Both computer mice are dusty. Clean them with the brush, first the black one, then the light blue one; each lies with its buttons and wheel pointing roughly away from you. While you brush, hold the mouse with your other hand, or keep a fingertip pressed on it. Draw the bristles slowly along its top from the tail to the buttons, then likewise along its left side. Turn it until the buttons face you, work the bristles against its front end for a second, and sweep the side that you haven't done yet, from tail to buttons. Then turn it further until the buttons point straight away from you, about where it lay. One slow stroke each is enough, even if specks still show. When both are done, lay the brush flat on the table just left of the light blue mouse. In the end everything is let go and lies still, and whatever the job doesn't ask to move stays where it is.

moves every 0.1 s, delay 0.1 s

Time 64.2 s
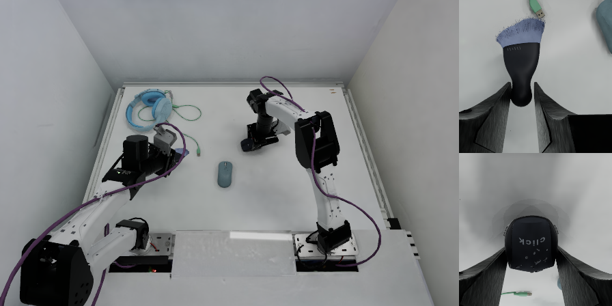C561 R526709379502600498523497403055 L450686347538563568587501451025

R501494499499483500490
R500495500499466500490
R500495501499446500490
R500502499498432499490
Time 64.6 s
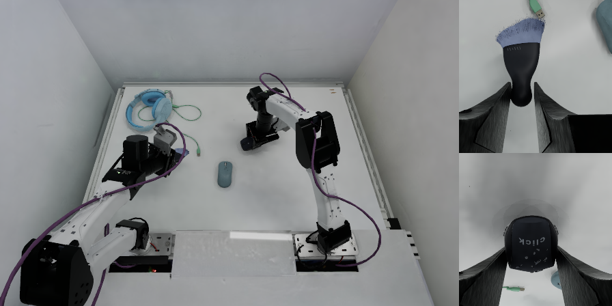C561 R525705380501600501538501407055 L450686347538563568587501451025

R504515492495423496490
R507525486493418494490
R507526483492421493490
R505522485493425494490
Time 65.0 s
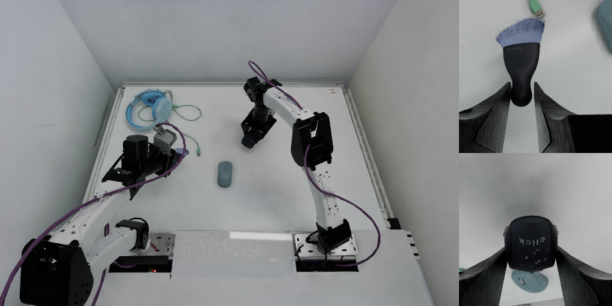C561 R525702382499600504586503450055 L450686347538563568587501451025

R503520489494446496490
R504522491494466497490
R504523492494482497490 L506500499500501500490
R504524494494491497490 L513501499
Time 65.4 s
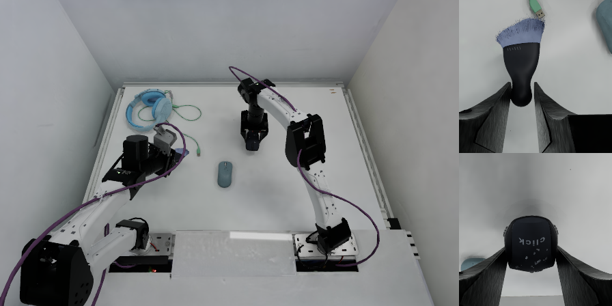C561 R526703380499600503600501497055 L450686347538563568587501450025

R503524494494495497534 L525501498501502500490
R502524494494497497534 L532502499
R502517494495497498532 L537501501502498500490
R502511494496498498500 L538501503502496500490
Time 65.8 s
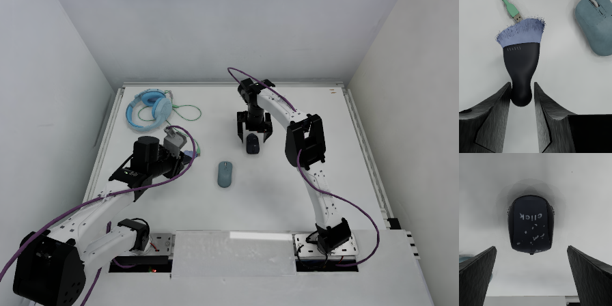C561 R526703380500600503600500502084 L458687345542564565583501444025

R501505495497498499500 L535500505502494499490
R501494496499499499500 L536496508503493499490
R500485496500499500500 L537494509504493498490
R500475497501499501500 L540494509504494498490
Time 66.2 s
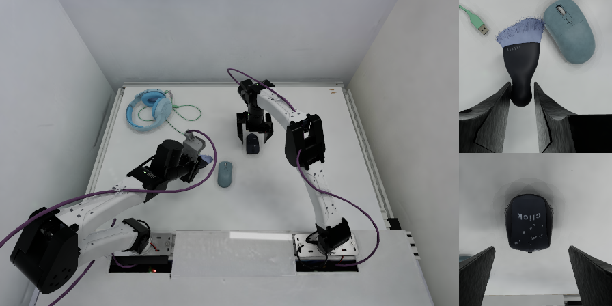C561 R527704380500600501600500503087 L472689342545565561580501440025

R499474499 L528494510504493498490
R498473502502502505460 L528495509504493498490
R499475502502505508460 L530495509505493497490
R500477502500508510460 L539496507504495498490
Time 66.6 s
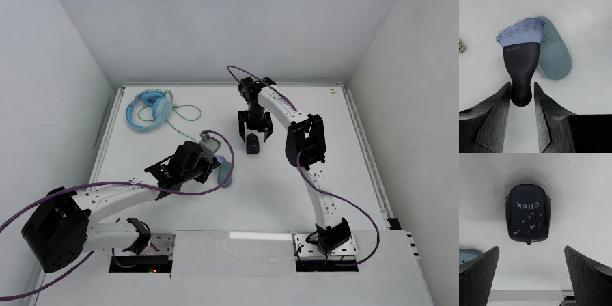C561 R527700379500600501600500503064 L485689342545565561579502439025

R500481502500508508460 L530496507504495498490
R502488503499511509460 L530495508504494497490
R502494502497512510469 L531494508504494497490
R500495501496514511491 L540496506504495498490
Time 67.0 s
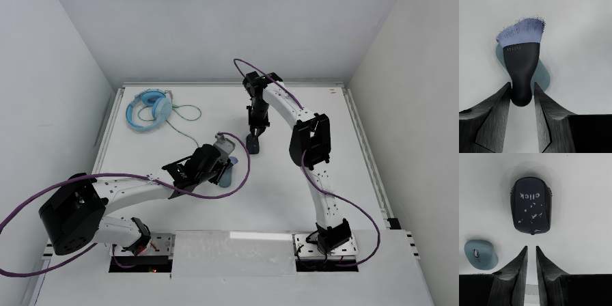C561 R527696379493600500600507497004 L496690342547564561578502438025

R498494504498511510500 L531496506503496498490
R497494506498513512500 L529502506503495498490
R496494506498514514500 L528507507503495498490
R496495505497514514500 L529510506503495498490
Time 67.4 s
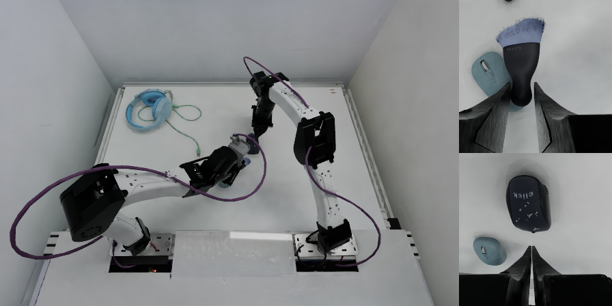C561 R528696379485599497598515486000 L508691341548563561577502437025

R498495508497516515500 L521518505503496498490
R497494510498516515500 L508520507504495498490
R496495508498515514500 L501519510504494498490
R495497507498514514500 L498519512502494499490
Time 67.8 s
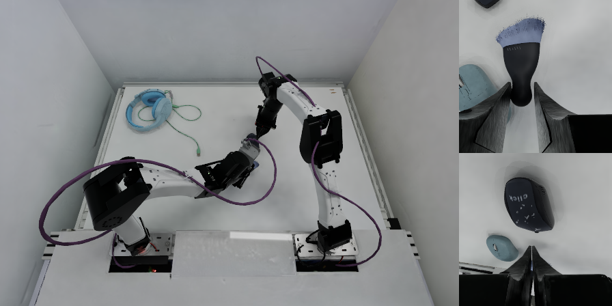C561 R529696379474596494593524472000 L516696341549563560577502436025

R494499508499513513500 L495519513500495501490
R494501507499512512500 L493517513499495503490
R494500508500509510500 L493512511500496502490
R494500508502506507500 L495506513500496501490
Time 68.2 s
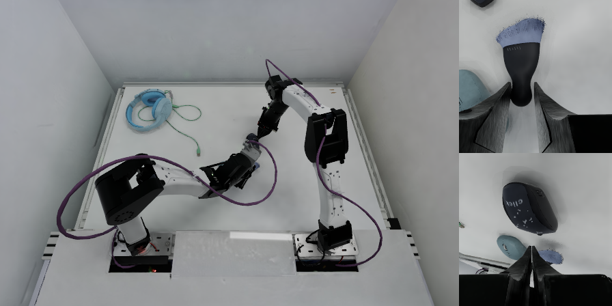C561 R530698380465594494587530461000 L516702343547564560577502437025

R494499507503504506500 L497502514500497501490
R495502505502503504500 L498502516
R496503504502502504500 L498504515499498502490
R496503505502502503500 L495507513498498503490
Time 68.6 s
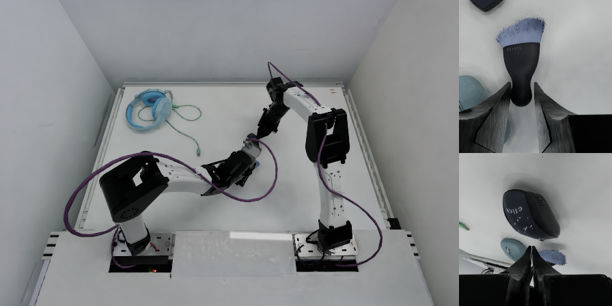C561 R529700380462593495585532458000 L517702345547564561578502438025

R496503504502502503500 L494507510499498503490
R497501504501502503500 L493506507499498504490
R497500503501502503500 L491506504500498504490
R497498503501502503500 L492505504500498503490
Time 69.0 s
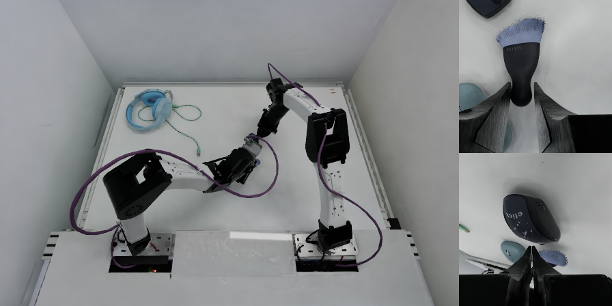C561 R529701381462592496585533459000 L518703347547565560578501438025

R497498503501502503500 L492505504500499503490
R497498502 L492505504500498503490
R498498502 L492505504500498503490
R499497502 L493504503
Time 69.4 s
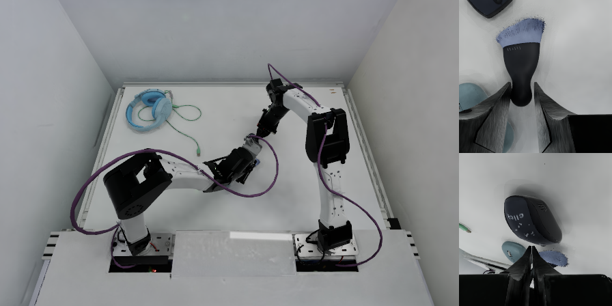C561 R528702381461592496584534458000 L517703348546565560578502438025

R500496502 L495503502
R500496502 L497501501
R500498501 L498501501
L498500501
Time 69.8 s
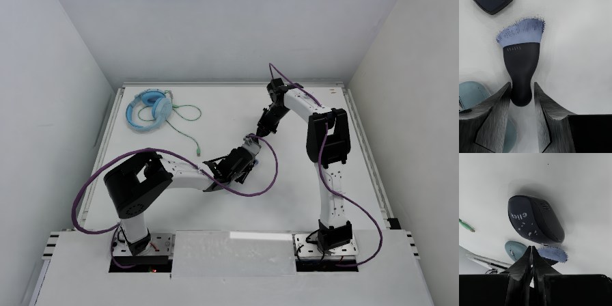C561 R528701382459591498583536457000 L516704348545566560579502438025

R500502499
R501502499
R500502499
R500502499
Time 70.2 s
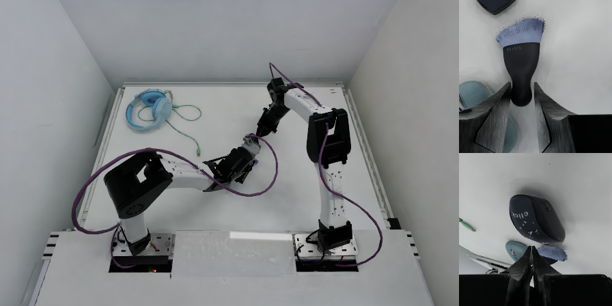C561 R528700382459591498583536457000 L516704348544566561579503439025

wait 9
R500505502499498499500 L501500503499501500490
R499508504499497499500 L501499507498501501490
R498511506499496499500 L501499507
R498516507499495499500 L503499505
R500518503498496499500 L505499501
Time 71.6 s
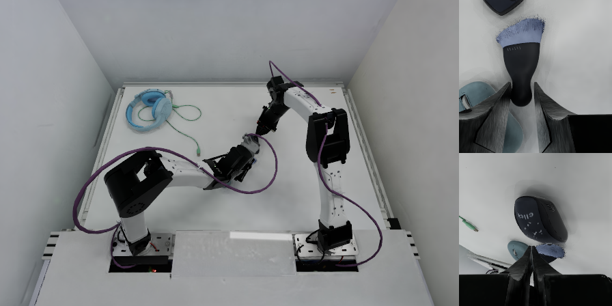C561 R528700383459591499583537458000 L515704350542567561580504440025

R501519500498497499500 L506499499
R502517499498497499500 L506499499
R502517499 L506499500
R503520499 L506498500
